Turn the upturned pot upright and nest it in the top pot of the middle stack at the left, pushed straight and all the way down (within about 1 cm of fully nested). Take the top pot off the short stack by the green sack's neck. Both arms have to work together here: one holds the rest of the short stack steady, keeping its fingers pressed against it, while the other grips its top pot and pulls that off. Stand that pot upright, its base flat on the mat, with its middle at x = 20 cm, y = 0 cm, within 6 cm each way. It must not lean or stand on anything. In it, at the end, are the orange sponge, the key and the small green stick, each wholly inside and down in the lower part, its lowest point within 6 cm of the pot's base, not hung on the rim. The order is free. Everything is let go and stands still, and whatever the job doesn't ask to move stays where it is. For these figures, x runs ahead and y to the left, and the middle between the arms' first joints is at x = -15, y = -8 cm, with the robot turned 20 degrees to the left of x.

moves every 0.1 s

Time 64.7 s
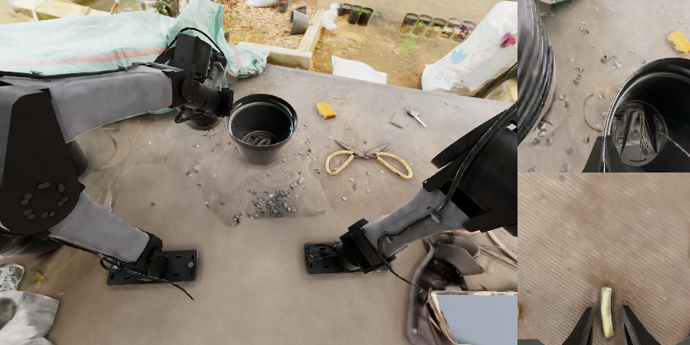C559 R622637309531594512536500407029 L479608368537573557592480466003

R500500500500500500471 L500500500500499500529
R500500500500500500471 L500500500500499500529
R500500500500500500488 L500500500500500500519
R500500500500500500491
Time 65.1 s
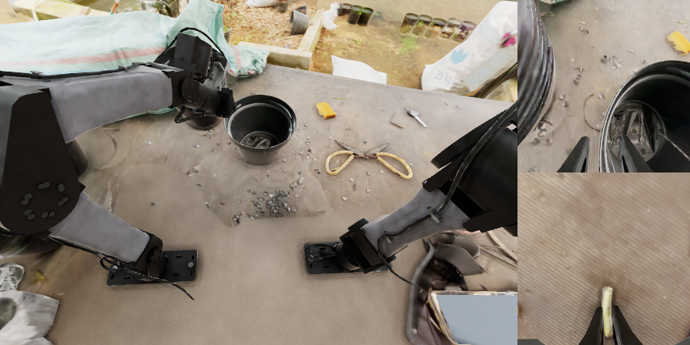C559 R622637309531594512536500407010 L479608368537573557592480466030

R500500500500500500491
R500500500500500500491
L501498500
L500497500
R500498500 L499485498
R500496500 L497475496499499501500
R500485500 L486464486498498503500
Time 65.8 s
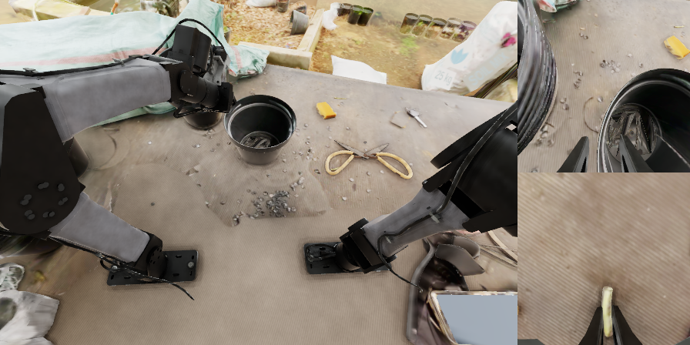C559 R622637308530595512536500407010 L480603369537573558592480466030

R501473501 L476457475497497506500
R494463509501498499491 L463455462496496509500
R488457518501496498491 L455455456495495511500
R477464525501494498491 L456465456494496511500
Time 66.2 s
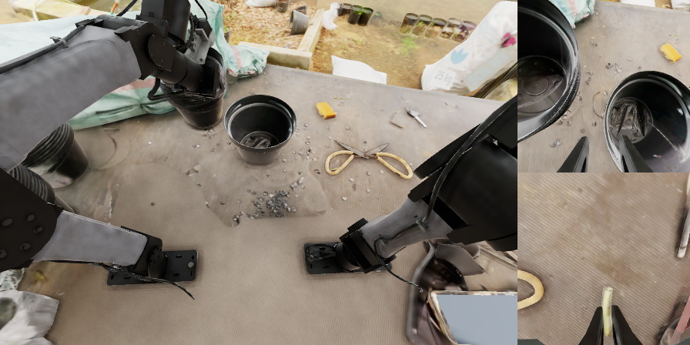C559 R619627311532594514540500408010 L472585362531574560594485470030

R469472528500493499491 L460476457492496511500
R467479525499495500491 L464483459491497511500
R481485514 L473493469492498509500
R483483514499499497491 L473490469494498508500
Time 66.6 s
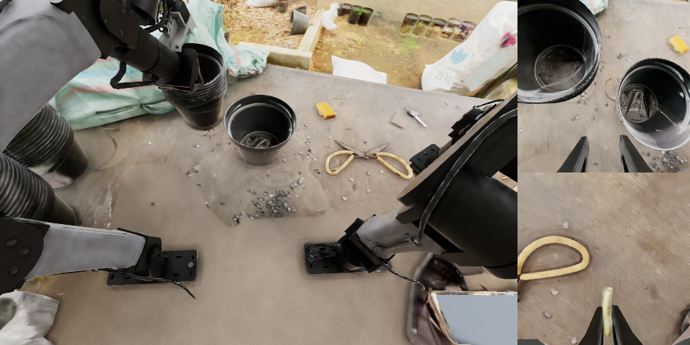C559 R608623319527595517549501413010 L463577354524578558596490474030

R482481517500499496491 L472486468495498508500
R476477524500496495491 L468479465496497509500
R484480518501498496491 L476482471497498507500
R485480516501499496491 L479487472496499507500
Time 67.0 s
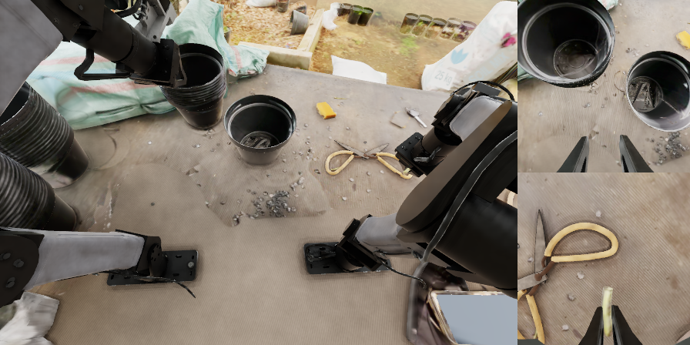C559 R599619325527594520556501417010 L457570347518580558597495477030

R482480517501499495491 L480493474495499507500
R475476524501496495491 L477491474495498507500
R484479518501498495491 L482493478496499506500
R485480516502500495491 L487496482497499504500
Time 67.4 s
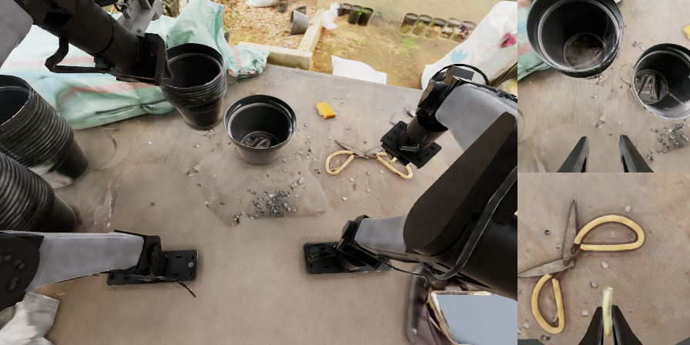C559 R590615331526594522562501422010 L453567343514582556598498479030

R482479516502499495491 L492501486498500503500
R474476522502497495491 L493503489498500503500
R483478518503499495491 L493502491498500503500
R484479517503500495491 L494502492
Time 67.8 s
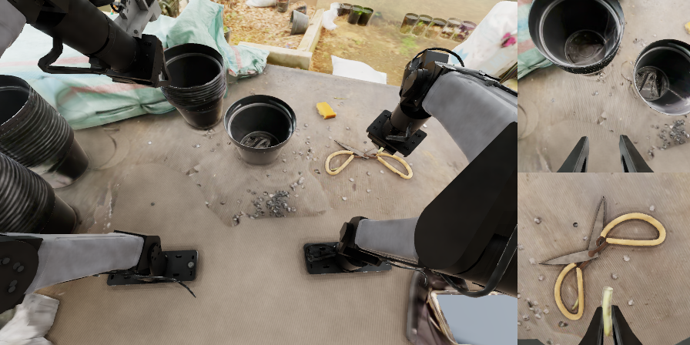C559 R581611336526593526568502427010 L452567341513583555598499478030

R481481517502499495491 L495502493
R473478522503496495491 L497501495
R482482518502498495491 L498501497
R483485517502500495491
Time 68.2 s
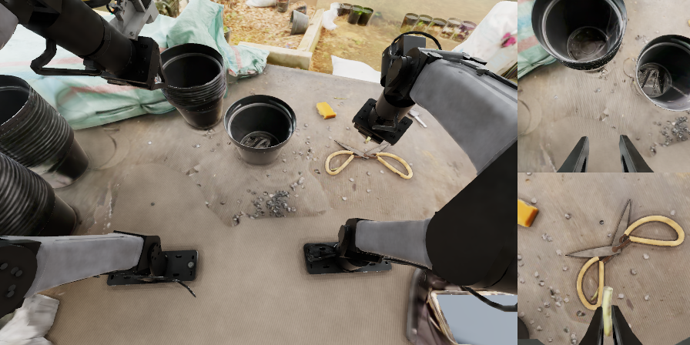C559 R572606341525592531573503432010 L451566340512583555598500478030

R480486518501499495491 L500502501
R472483522502497495491 L500503501
R481485518502499495491 L500503501
R482486517502500495491 L500503501
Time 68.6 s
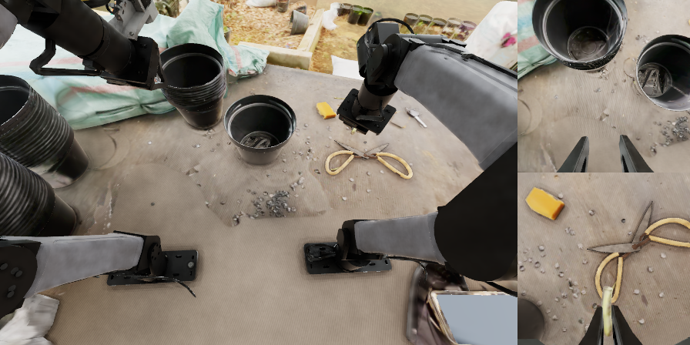C559 R562603346524591534578503438010 L450566339512583555598501479030

R478486518502499495491 L501502501
R470484522503497495491 L501502501
R479487518503498495491 L501502501
R480488517503499495491 L501502501
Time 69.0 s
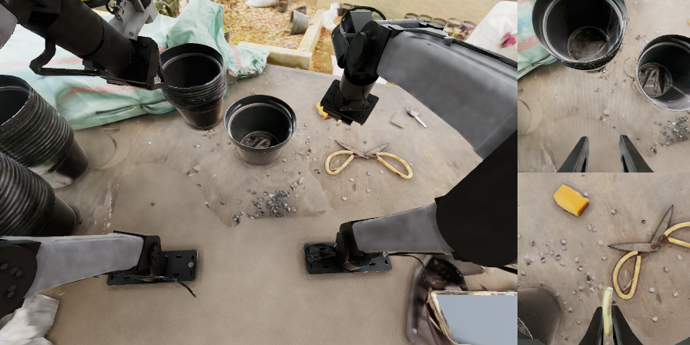C559 R552599350522590537582503443010 L450566339511583555598501479030

R477489518503499494491 L501502501
R468486523504497494491 L501502501
R476489519504499495491 L501502501
R478490519505500495491 L501502501
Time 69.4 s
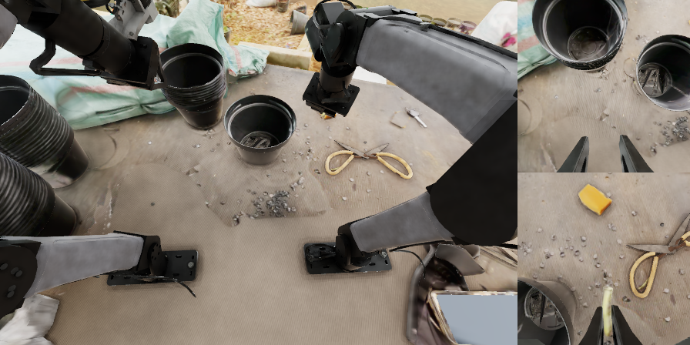C559 R542597355521589540586502449010 L450566339511583555598501479030

R475490519505499495491 L501502501
R466489522505497494491 L501502501
R475491518504498495491
R476492518505499495491
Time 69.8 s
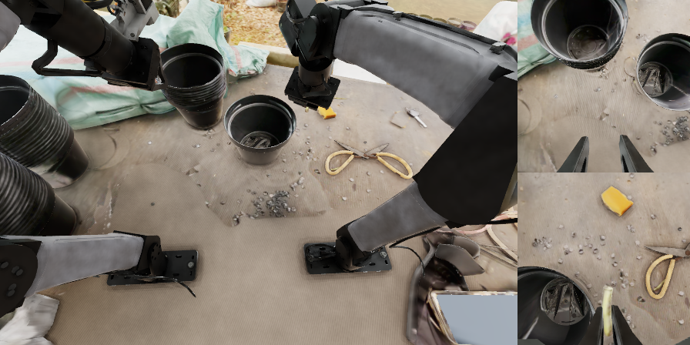C559 R532595358520588544589502455010 L450567340511583554598501479030

R473493519506499495491
R465492523506498494491
R472494519505499495491
R475495519505500495491
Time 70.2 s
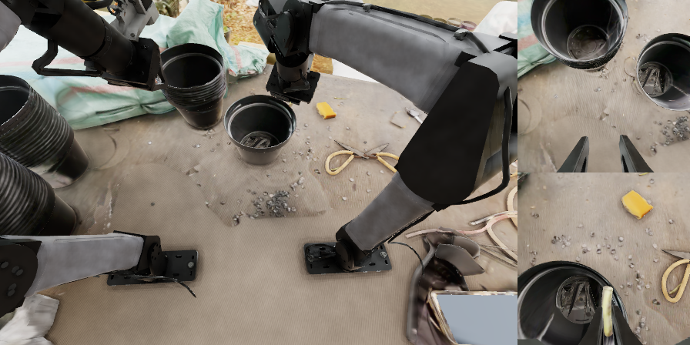C559 R522594362519586547592502460010 L450567340511583554598501479030

R477496518506500495491
R474496519506499494491
R475499516506499494491
R481498516506500495491
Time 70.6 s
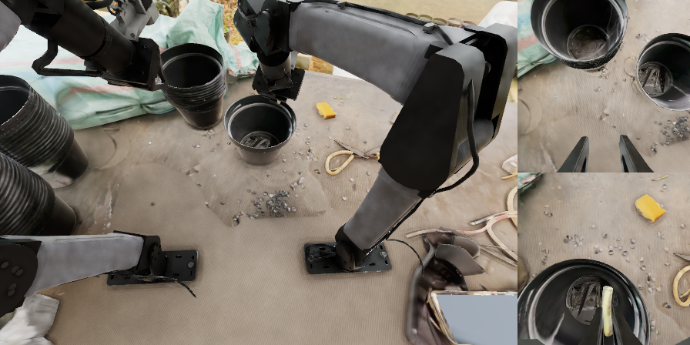C559 R514594365519585549593500464010 L450567340511583554598501479030

R486498515505501495491
R487497515505501496491
R488497514505501496491
R489499512505502496491
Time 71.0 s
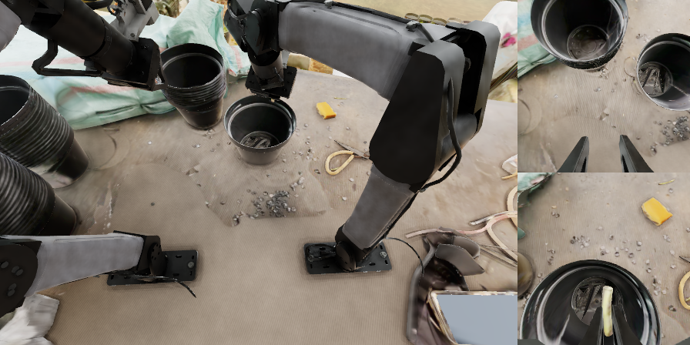C559 R510594367519584551594500466010 L450567340511583554598501479030

R490499512505502496491
R490499512505502496491
R490499512505501496491
R492498511505502497491
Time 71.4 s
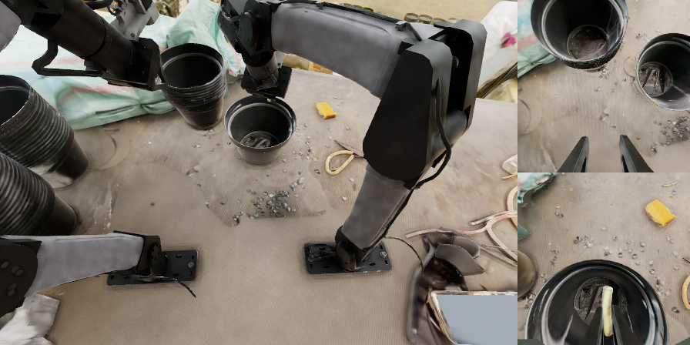C559 R508594367519583552594499467010 L450567340511583554598501479030

R495498510504502497491
R496498511504502497491
R497498510504502497491
R497499510504502497491
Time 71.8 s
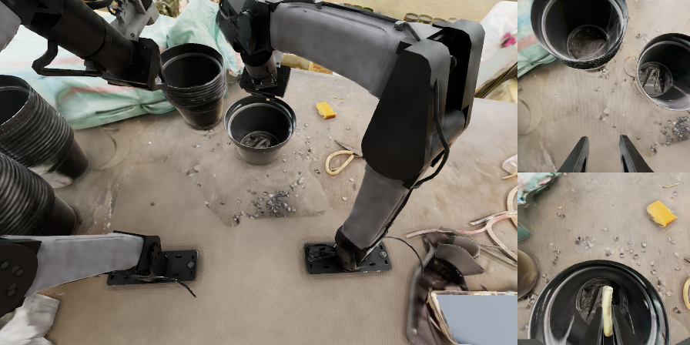C559 R507594368519583552595499467010 L450567340511583554598501479030

R497500509504502497491
R497500508503502498491
R498499506503502499491
R499497505503502500491
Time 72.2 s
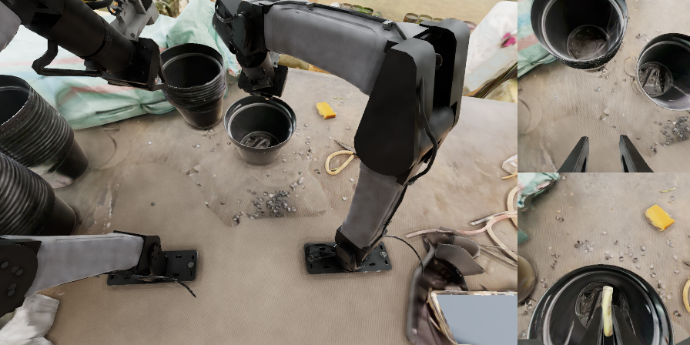C559 R507594369522582553594497466010 L450567340511583554598501479030

R499497503
R498498502
R498500501
hold
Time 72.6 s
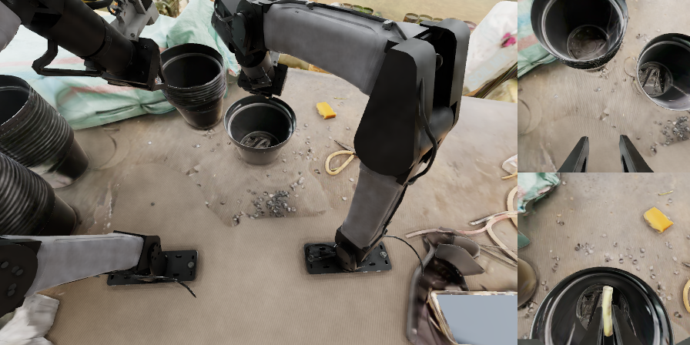C559 R507593370523581555594497465010 L450567340511583554598501479030

hold
hold
hold
hold
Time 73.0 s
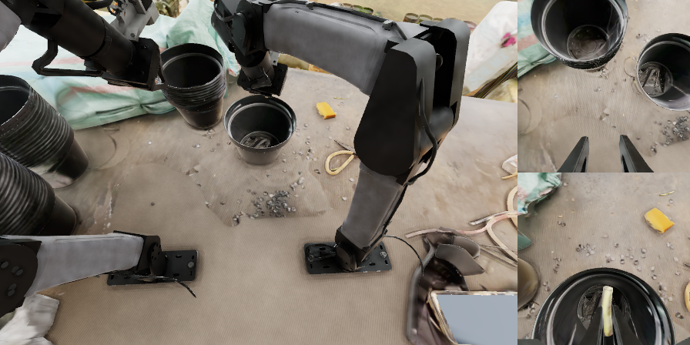C559 R507593370522580555594498465010 L450567340511583554598501479030

hold
R500502499
R500502499
R500502499
R500502499
R500502499
R500502499
hold
R497509497
R494516494
R493530493
R494539495
R496536498
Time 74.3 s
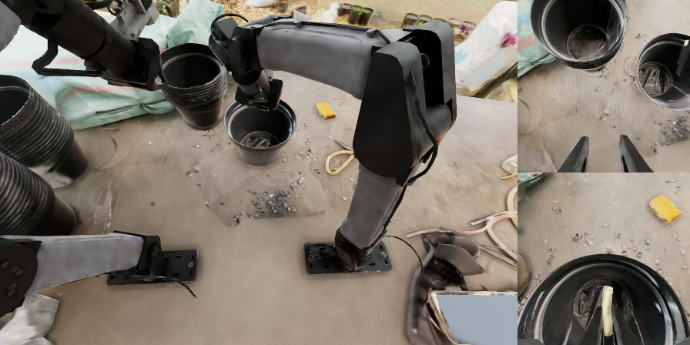C559 R505603367523582553594495466010 L450567340511583554598501479030

R497535502
R496536505503501502491
R497535505503500502491
R497537505503500502491
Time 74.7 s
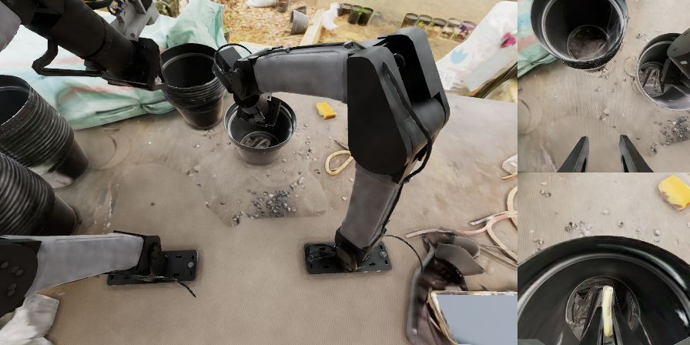C559 R505614366523582552594495466010 L450567340511583554598501479030

R497534505503500502491
R497531505503500502491
R497522505503500501491
R498518504
